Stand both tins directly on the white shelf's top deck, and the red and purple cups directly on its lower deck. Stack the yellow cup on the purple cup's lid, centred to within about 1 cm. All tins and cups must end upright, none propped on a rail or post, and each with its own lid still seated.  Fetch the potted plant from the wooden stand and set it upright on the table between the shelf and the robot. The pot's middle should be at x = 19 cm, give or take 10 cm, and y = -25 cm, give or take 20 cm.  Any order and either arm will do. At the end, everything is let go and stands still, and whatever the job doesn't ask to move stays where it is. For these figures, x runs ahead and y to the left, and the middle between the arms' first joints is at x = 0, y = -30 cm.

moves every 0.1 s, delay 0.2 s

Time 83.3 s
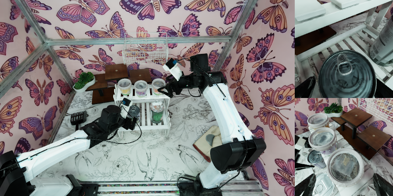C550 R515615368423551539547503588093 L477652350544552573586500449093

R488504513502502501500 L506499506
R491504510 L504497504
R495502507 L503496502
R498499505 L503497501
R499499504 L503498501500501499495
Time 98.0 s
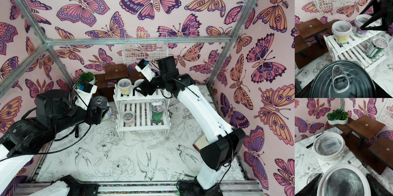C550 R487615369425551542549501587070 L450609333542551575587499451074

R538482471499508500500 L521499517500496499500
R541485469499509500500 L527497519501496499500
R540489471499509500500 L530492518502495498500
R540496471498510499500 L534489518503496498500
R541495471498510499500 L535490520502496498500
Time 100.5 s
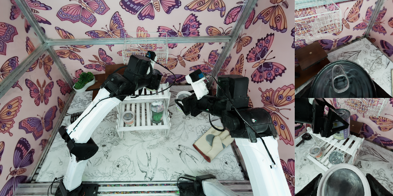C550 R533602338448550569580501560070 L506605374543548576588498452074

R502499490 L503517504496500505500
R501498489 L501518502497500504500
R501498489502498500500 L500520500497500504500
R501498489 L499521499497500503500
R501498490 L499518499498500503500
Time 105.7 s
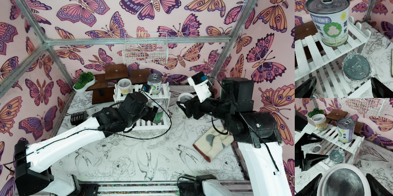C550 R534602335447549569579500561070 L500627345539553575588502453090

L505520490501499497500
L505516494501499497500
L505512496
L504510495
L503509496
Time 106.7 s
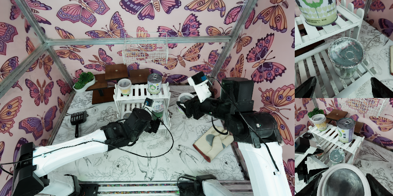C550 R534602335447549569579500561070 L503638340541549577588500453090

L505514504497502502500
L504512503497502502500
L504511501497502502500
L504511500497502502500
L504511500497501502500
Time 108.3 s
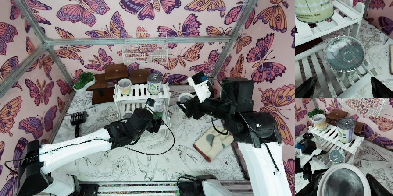C550 R534602335447549569579500561070 L505641342542551575588500452090

L517513524501500499500
L515505519502500498500
L512498513503500497500
L509497511503500497500
L506497508503500497500
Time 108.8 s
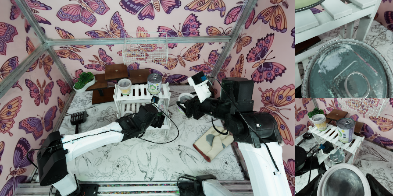C550 R534602335447549569579500561070 L510650351540554574588501452090

L505498506
L504498504
L504499503
L504499503501501499495
L504500503501501499495
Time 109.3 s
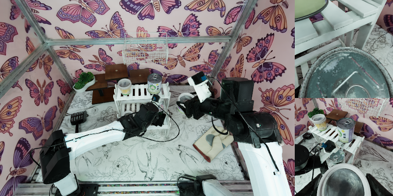C550 R534602335447549569579500561070 L511649353541552575588500452090

L503500502501500499490
L502499502501500499490
L502498501501500499490
L501499501500500500490
L500493496500500500490
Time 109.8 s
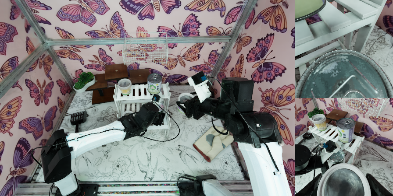C550 R534602335447549569579500561070 L512650354542551575588500452076

L499486491500500500490
L493481482500498500495
L485476476500495500495
L478468469500495500495
L471460466501495499505
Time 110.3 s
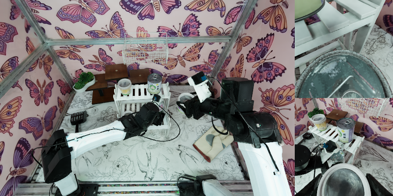C550 R534602335447549569579500561070 L512649353541553575588501452073

L467458468502495498500
L463462469501495498500
L460468471501495499500
L457473473500495500500
R495504503 L454476474500495500500
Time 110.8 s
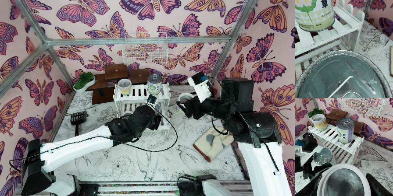C550 R534602335447549569579500561070 L505637341540552576588500453073

R489509506501500501500 L453477474500495500500
R486513509 L452478474501495500500
R479520509502499501500 L451484477501496501500
R475519509503498501500 L449489481500496501500
R471521509504497501500 L447494484500496502500
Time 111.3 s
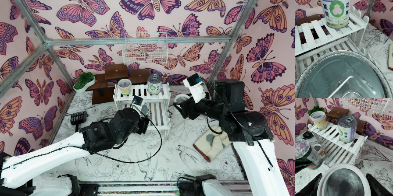C550 R531606337446551567578501562070 L491627332539552577589500455073

R480510508505499501500 L461497489500497502500
R481510510505499502500 L463500490
R479512511505498502500 L464502489
R472521511503496501500 L459504487499500501500
R477518510502497501500 L466500488
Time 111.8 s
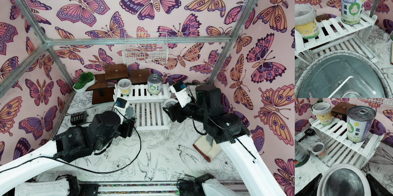C550 R521616339443551564575501566070 L477624327536552578590500457073

R476519512503497501500 L475498491
R475519513503497501500 L484501493
R470524512503496501500 L486505494
R476518511502497501500 L488504495
R477519512503497502500 L488501495501500500500
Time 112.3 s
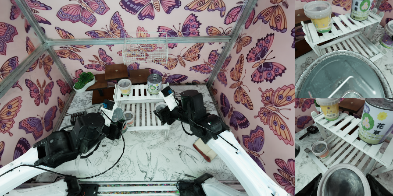C550 R511627342439552560570501571070 L467624325536552578591500458073

R475518513503496502500 L488499495
R471523513503495502500 L488500495
R475521511502496501500 L489499496
R479518510503495502500 L490500496
R482512509504495502500 L491501496
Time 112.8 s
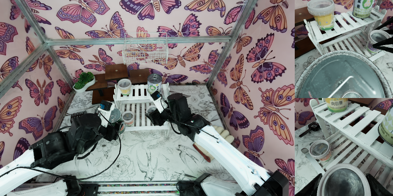C550 R501639345435553555565501576070 L464624325536552577591501458073

R483511508504494502500 L491501496
R483511505503493502500 L492501496501500499500
R484509503503493502500 L492500496
R487506501503493501500 L493500496
R490506499502494501500 L494499496
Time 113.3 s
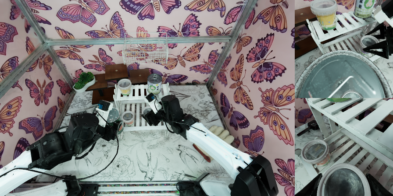C550 R495646349433552553563501578070 L462624324536552578591501458073

R492507498502495501500 L494500496
R494509498502496501500 L494500496
R495510498501496500500 L494500496
R495510499501497500500 L494500497
R496506498501497500500 L495499498
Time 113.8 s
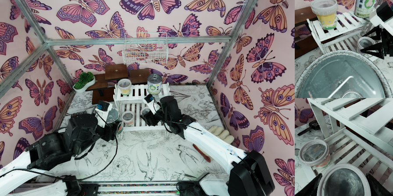C550 R494648350431550552561501579070 L462624324536552578591501458073

R496504498501497500500 L497499499
R496502497501497500500
R496502498501497500500
R497502497501497500500
R497502497501497500500
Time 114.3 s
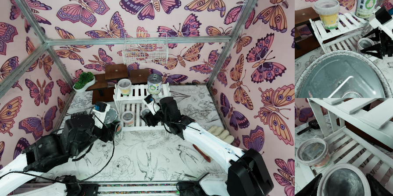C550 R493650350431550552561501579070 L460624323536551578591500458073

R497503497
R498502498
R498501499
hold
hold
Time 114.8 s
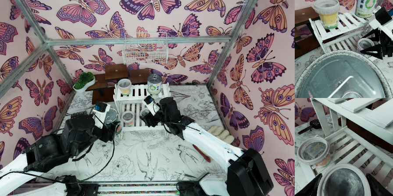C550 R493650350430550551559500581070 L460624323536551578591500458073

hold
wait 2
R499505500
R498509500
R498512500
R499511501
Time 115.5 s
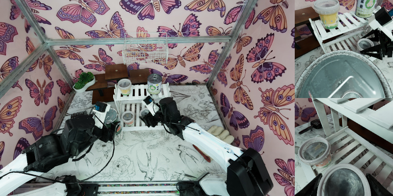C550 R492651349429550550558500581070 L460624323536551578591500458073

R500507502
R500504502
R501504502500502500518
R501505501500502499518
R502507501499502499512
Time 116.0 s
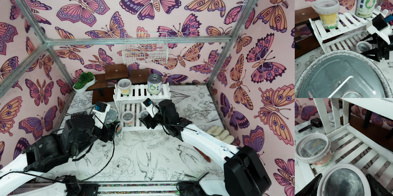C550 R491654349429549550558500582073 L460624323536551578591500458073

R503510500498502498500
R511504496497502498500
R518496491497502498500
R528486483498502498500
R536477475
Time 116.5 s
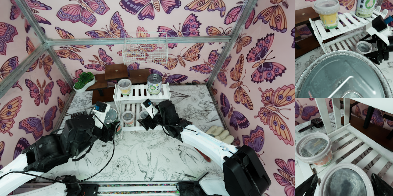C550 R491655348428549550557500582087 L460624323536551578591500458073

R531457479499506500505
R521445484498511500505
R502445496495514498500
R490447507493517497500
R483454514492518496500
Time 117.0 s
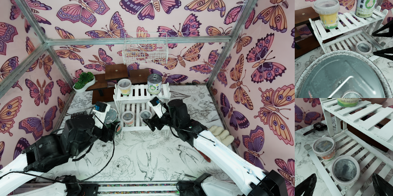C550 R499639343430546554560498580091 L460624323536551578591500458073

R483463520491520495500
R483466524492522495500
R483463527494522496500
R487472526495519496500
R494484522495515496500
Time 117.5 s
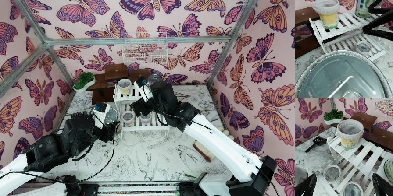C550 R484615348437546562570500572091 L460624323536551578591500458073

R500497517495512495500
R501500513496510496500
R501498510497508497500
R503498506498507498500
R504499506498506498500
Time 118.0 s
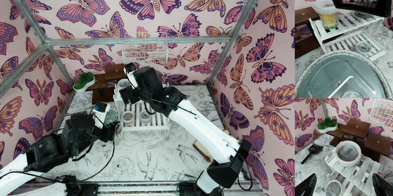C550 R476608356444548567577500564091 L460624323536551578591500458073

R504502507498505498500
R502503508499504498500
R502505509499504499500
R502504509499504499500
R502502509500504499500
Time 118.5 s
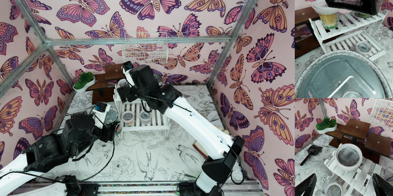C550 R474608358446549568578500563091 L460624323536551578591500458073

R503499508500504500500
R504496507501504500500
R505493506501504501500
R506492505501504501500
R506493505501504501500
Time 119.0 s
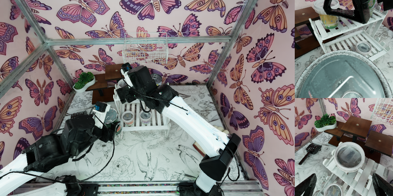C550 R473611359446551567578500563091 L460624323536551578591500458073

R506494505501504501500
R505495504501503500500
R504498503
R503499502
R502502501
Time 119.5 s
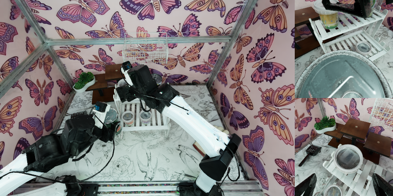C550 R474609360447550568579499562091 L460624323536551578591500458073

R501503500
R501503499
R501503499
R501502499
hold
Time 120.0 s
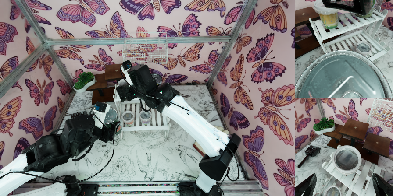C550 R474608360447549569579499561091 L460624323536551578591500458073

hold
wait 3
R495504509
R490508519500498501500
R484514527
R481517531500499501500
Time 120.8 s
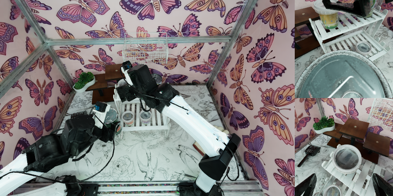C550 R474609361448550569579499561091 L460624323536551578591500458073

R481512525
R483504519503499502500
R488497513504499503500
R491492511504499503500
R493491508504499503500
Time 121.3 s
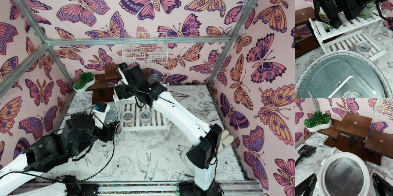C550 R468619370450554568580499560091 L460624323536551578591500458073

R495492506503499503500
R496494505503499502500
R496495504502499502500
R496495504502499502495
R496496504502498502495
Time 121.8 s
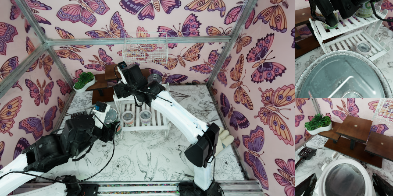C550 R467618372449552569580499560091 L460624323536551578591500458073

R497496504502499501490
R498497503502499501490
R498498502501499500490
R499499501500499500490
R501499500499499499490
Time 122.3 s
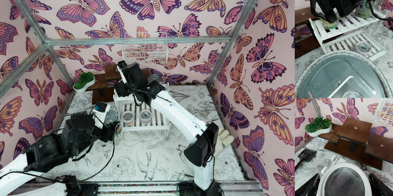C550 R466617373449550570580500560078 L460624323536551578591500458073

R503498498498499497490
R509487491499499498490
R516475484500499499495
R520469480501499500495
R530468472502499501495
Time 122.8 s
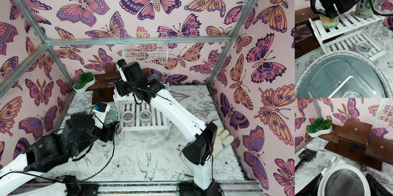C550 R466616373448551569580499561070 L460624323536551578591500458073

R538466464503499503505
R541468461504499503500
R540473462504499503500
R536482464504499503500
R535491465502499502500
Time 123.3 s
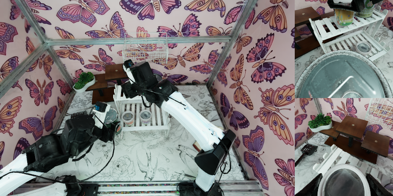C550 R477611364448552568579498561070 L460624323536551578591500458073

R525492475
R525491475502499502500 L505495507500501499500
R528494472 L510489513500502500500
R535500465 L515484519500503500500
R528494471 L515484515500504499500
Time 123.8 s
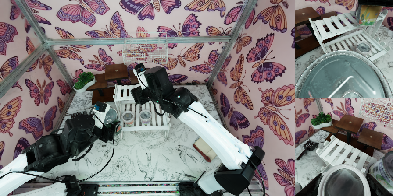C550 R488609354448551568579499562070 L460624324536551578591500458073

R528493471502499502500 L515482518500506499500
R529498470500499501500 L517479523500507500500
R535506466 L521475530500508500500
R526504473 L517484520499508501500
R518501478 L517487519499509501500
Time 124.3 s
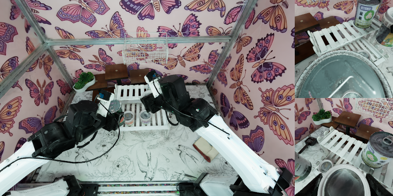C550 R499609345447550568579499562070 L465617333538551577590500456073

R512501485 L518486521499509501500
R511506486 L522480529499509501500
R511506488 L518486521499508501500
R510503487 L517491521499508501500
R510501488 L517494524498509501500
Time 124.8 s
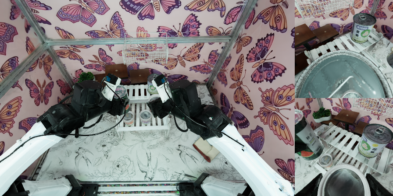C550 R505609340447550568578499562070 L471609345543551575587500450073

R511501487 L520490534498509501500
R510502487500499501500 L522493538498510501500
R510502488 L523498537498511501500
R508502489 L521501533498511501500
R506501491 L517503522498509501500
